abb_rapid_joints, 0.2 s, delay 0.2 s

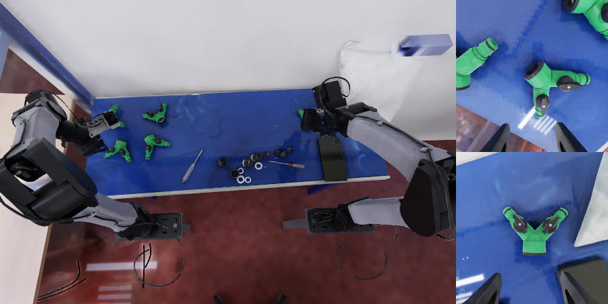R joints 15 86 51 -34 12 28, 321 -253 78, 40 -10 -91, -26 -97 -1, 64. L joints 35 98 69 -58 11 91, 270 468 83, 14 -12 -98, -82 -56 -5, 48. Camera -19 53 802, 32 -1 -95, -3 -100 0
T_ROB_R: MoveAbsJ [15.3,85.7,51.4,-33.6,12.1,28.1], vmax, fine, tool0;
T_ROB_R: g_MoveTo 63.9;
T_ROB_L: MoveAbsJ [35.0,97.9,69.1,-57.7,10.8,90.7], vmax, fine, tool0;
T_ROB_L: g_MoveTo 47.7;

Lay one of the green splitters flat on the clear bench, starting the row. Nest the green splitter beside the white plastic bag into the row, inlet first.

T_ROB_R: MoveAbsJ [16.1,87.0,50.5,-32.0,13.9,30.0], vmax, fine, tool0;
T_ROB_R: g_MoveTo 62.8;
T_ROB_L: MoveAbsJ [35.5,99.8,68.4,-58.5,10.6,92.9], vmax, fine, tool0;
T_ROB_L: g_MoveTo 46.9;
